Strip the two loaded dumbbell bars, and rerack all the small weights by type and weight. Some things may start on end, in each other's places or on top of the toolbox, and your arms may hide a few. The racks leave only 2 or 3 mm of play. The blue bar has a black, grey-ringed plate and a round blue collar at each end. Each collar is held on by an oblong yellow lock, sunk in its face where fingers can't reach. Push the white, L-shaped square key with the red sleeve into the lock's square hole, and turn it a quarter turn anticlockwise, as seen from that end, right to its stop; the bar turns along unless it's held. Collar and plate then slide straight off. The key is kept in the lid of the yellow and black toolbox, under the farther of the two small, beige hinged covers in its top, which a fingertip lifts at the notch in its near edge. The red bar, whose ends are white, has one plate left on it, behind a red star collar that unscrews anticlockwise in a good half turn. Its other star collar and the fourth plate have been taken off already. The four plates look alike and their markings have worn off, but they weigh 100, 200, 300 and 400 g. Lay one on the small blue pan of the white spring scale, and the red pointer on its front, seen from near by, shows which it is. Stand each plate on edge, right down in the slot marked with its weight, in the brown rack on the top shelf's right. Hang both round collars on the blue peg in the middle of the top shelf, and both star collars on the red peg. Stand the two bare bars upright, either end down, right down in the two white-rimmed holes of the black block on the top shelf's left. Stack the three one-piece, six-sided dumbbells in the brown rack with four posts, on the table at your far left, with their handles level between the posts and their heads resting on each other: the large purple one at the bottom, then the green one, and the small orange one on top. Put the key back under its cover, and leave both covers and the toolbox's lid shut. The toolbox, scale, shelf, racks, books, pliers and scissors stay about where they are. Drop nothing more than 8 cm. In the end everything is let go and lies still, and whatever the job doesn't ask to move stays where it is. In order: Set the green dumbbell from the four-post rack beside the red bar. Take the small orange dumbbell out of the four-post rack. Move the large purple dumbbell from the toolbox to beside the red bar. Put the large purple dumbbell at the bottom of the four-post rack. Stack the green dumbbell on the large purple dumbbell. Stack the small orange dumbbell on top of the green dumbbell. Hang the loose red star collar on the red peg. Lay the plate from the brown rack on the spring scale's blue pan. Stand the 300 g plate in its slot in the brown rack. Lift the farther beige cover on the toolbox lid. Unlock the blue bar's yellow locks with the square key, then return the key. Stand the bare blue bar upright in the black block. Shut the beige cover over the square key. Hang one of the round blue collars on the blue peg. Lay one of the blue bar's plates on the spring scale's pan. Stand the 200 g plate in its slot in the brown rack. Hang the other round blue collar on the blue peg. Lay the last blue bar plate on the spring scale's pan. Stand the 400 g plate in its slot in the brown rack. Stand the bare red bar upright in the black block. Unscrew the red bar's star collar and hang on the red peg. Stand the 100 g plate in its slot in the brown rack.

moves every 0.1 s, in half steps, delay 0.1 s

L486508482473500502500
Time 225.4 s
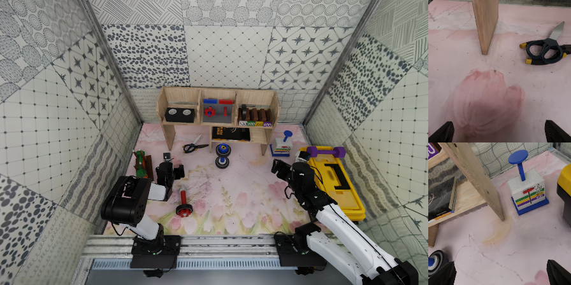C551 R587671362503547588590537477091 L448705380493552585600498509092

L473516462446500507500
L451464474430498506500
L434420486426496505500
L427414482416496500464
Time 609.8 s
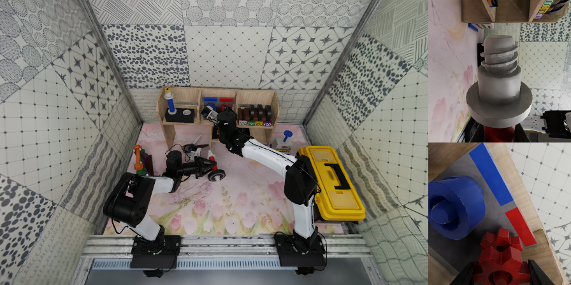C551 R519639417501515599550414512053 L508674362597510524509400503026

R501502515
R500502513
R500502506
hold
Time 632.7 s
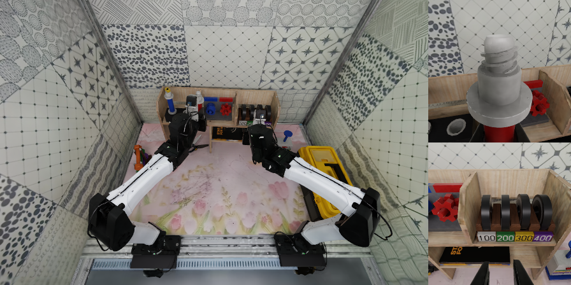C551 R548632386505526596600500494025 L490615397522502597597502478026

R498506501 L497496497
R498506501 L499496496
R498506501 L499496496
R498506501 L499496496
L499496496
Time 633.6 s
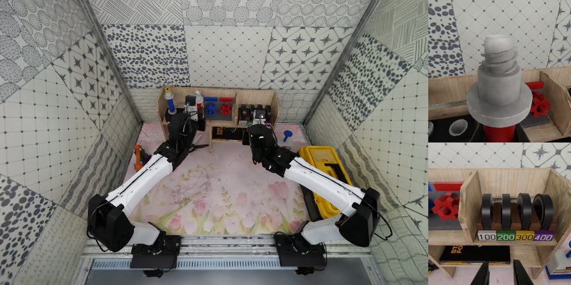C551 R548633386505527596600500495025 L489614396522501598598502478026

L494502508499506498490
L487500517499510498490
L464498533499510498490
L453498543501510497490
L461498542501510496490
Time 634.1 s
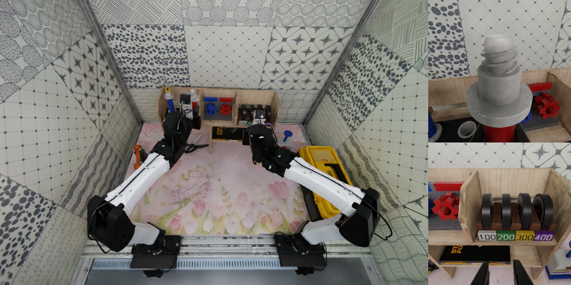C551 R548633386505527596600500495025 L481613400521501598598501479026

L471504554499508496490
L477508564497508497490
L485508557497506497490
L489510564499504496490
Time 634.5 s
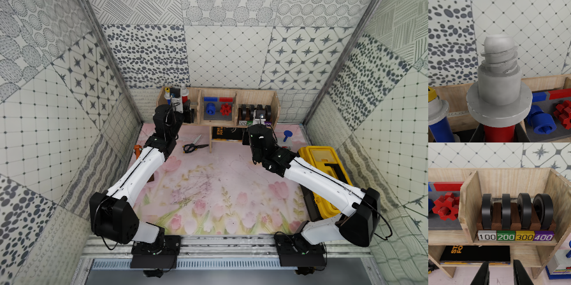C551 R548633386505527596600500495025 L473613407521500598598501479026

L498508570499504498490
L503506562
L503516556499502496490
L505524547
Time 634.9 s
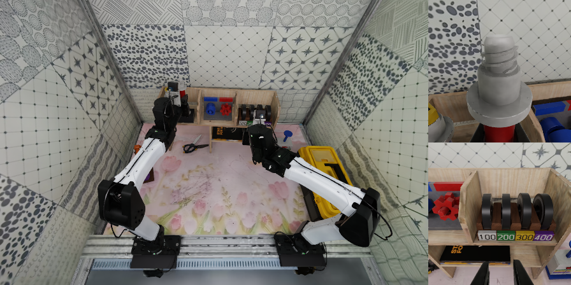C551 R548633386505527596600500495025 L471614416520501598598501480026

L506516538
L505526530499502496490
L509530520497504497490
L509530516
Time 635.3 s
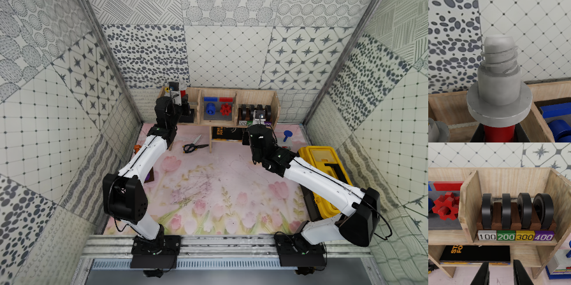C551 R548633386505527596600500495025 L470616420519502598598501480026

L509538516
L508548518493502498490
L508558518491502499490
L509548520493502498490
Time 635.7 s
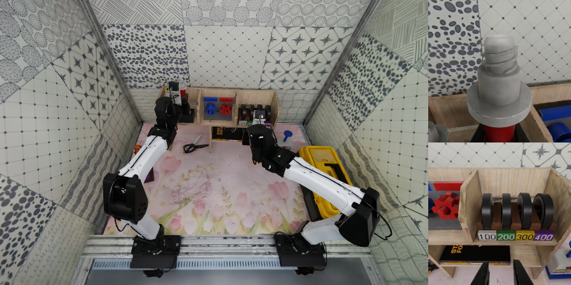C551 R548633386505527596600500495025 L471616420520500598598501480026

L507534521497502497490
L506528519
L505524515
L506526513
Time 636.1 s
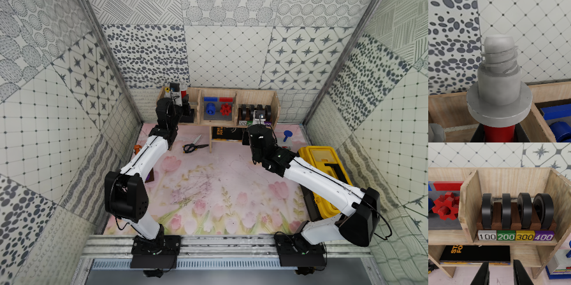C551 R548633386505527596600500495025 L471617421520499598598501480026

L506528513495502497490
L506530513495502497490
L506530513495502497490
L506528513493502498490
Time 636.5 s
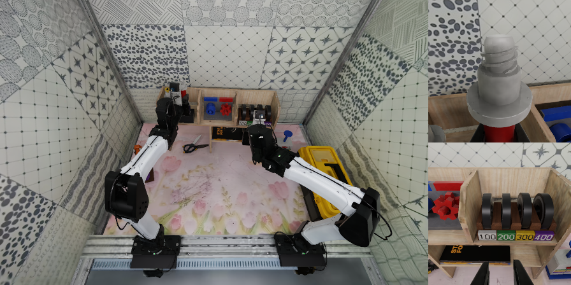C551 R548633386505527596600500495025 L471618422520499598598501480026

L505524509494502500490
L503514503
L502506499
hold
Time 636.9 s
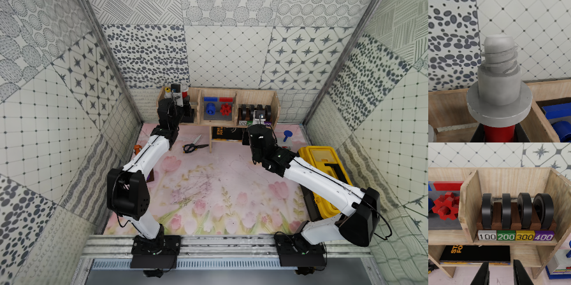C551 R548633386505527596600500495025 L472620423521501598598500479026

hold
hold
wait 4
L499506498
L499510498
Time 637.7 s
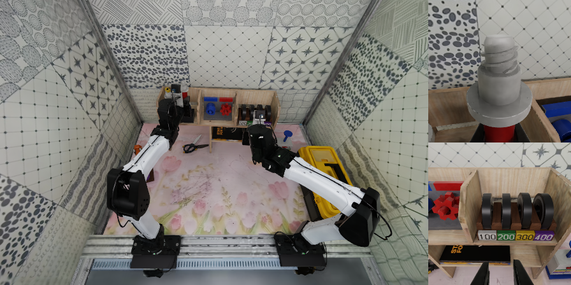C551 R548633386505527596600500495025 L472621423521502598598500479026

L499514498
hold
L498494501506500498490
L498490501508500499490
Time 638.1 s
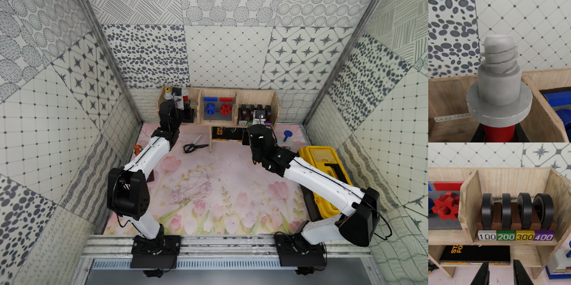C551 R548633386505527596600500495025 L472626423521506598598500479026

L498494501508500499490
L498498501508500499490
L500498500508500499490
L500500500506500498490
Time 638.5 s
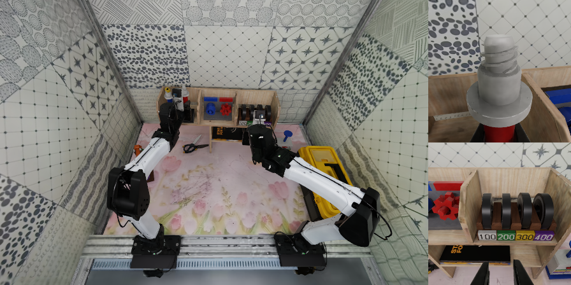C551 R548633386505527596600500495025 L472627423521505598598500479026

L500504500
L500510500
L503514501
L501514502
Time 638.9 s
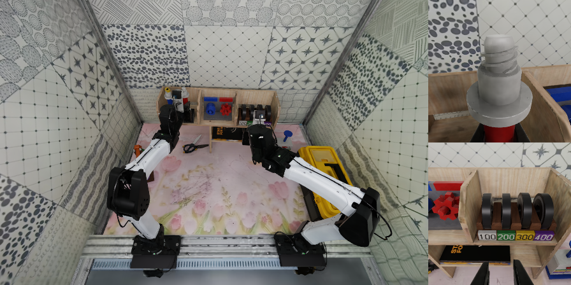C551 R548633386505527596600500495025 L471629423521503598598500479026

L501514502
L501518502
L501520502
L501520504
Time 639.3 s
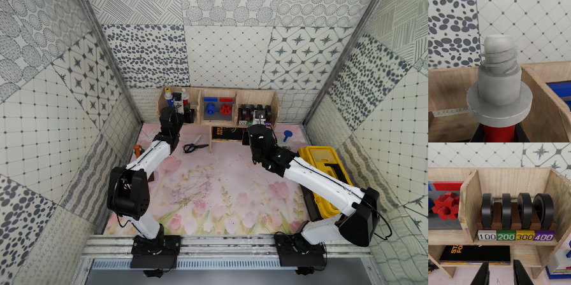C551 R548633386505527596600500495025 L471631422521502598598500479026

L501524504
L502526506
L502522506
L502518508498500501490
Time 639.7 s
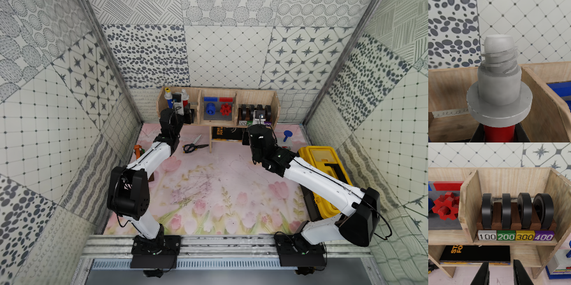C551 R548633386505527596600500495025 L471631422521500598598500479026

L502520508
L502520508
L502520508
L502520506
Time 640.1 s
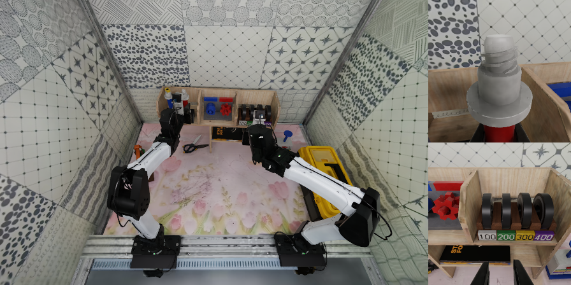C551 R548633386505527596600500495025 L471631422521500598598500479026

L502520506
L502520506
L500500500500500500490
hold
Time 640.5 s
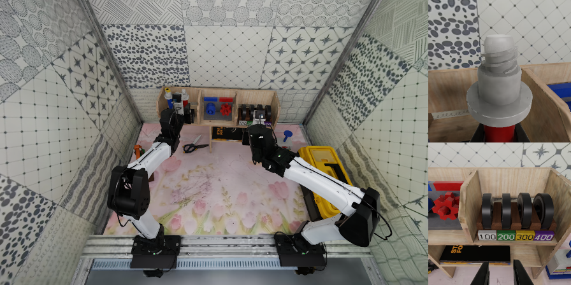C551 R548633386505527596600500495025 L471631422521499598598500479026

hold
hold
L500500500500500500526
L500500500500500500526
L496494482502500499522
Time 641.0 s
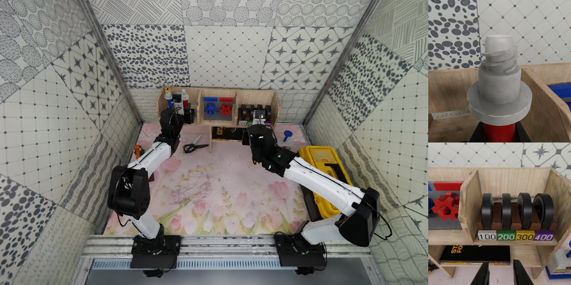C551 R548633386505527596600500495025 L471631422521499598598500479050

L493488465
L487486439
L479468416506500498500
L481458403508498498500
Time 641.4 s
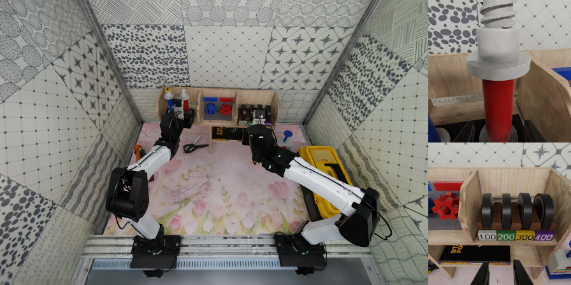C551 R548633386505527596600500495025 L471636418521503598598500479050

L485464402506498498500
L492476423
L497486434
L502490441500500500500
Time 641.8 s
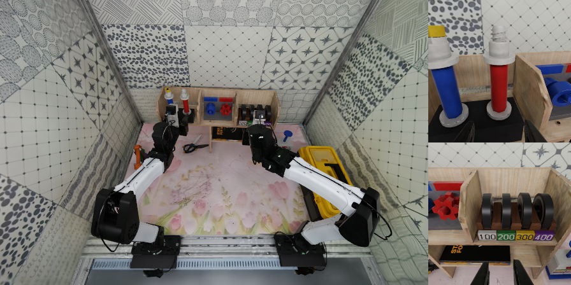C551 R548633386505527596600500495025 L468632404521499598598500479050

L504492442
L502486447
L500484456502498499500
L501488464
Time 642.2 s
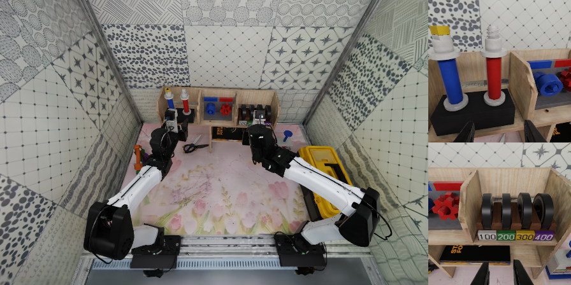C551 R548633386505527596600500495025 L468631397522499598598500478050

L498492469502498499500
L499494471
L499494471500500500500
L501490470
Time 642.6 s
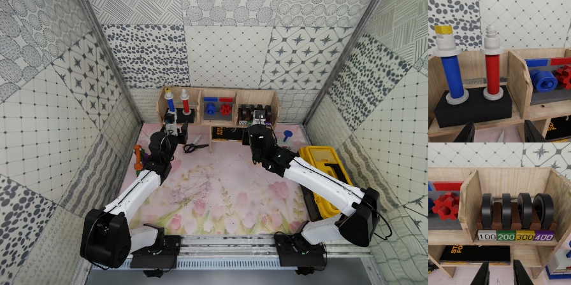C551 R548633386505527596600500495025 L468632393522499598598500478050

L501488472
L501492479
L501494485
L501496489
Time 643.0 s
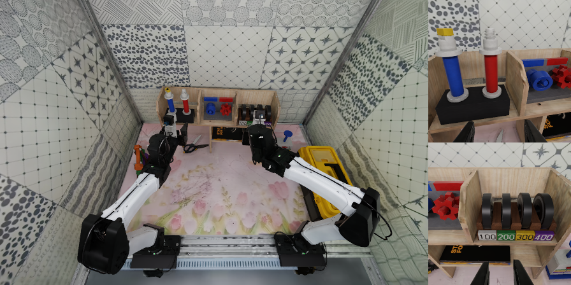C551 R548633386505527596600500495025 L469631391522498598598500478050

L501494489
L501494489
L501494489
L499492490
L498494492
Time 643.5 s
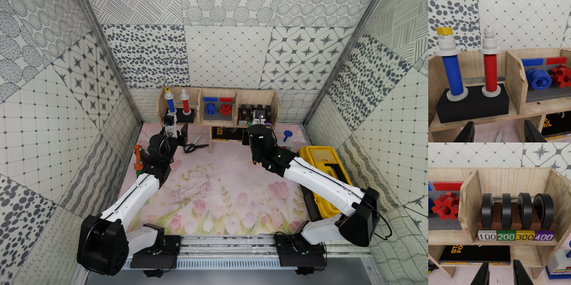C551 R548633386505527596600500495025 L469631390522499598598500478050

hold
hold
hold
hold
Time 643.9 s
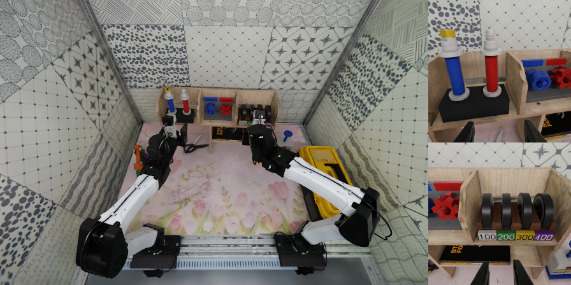C551 R548633386505527596600500495025 L468631389521499598598500479050

hold
hold
hold
hold
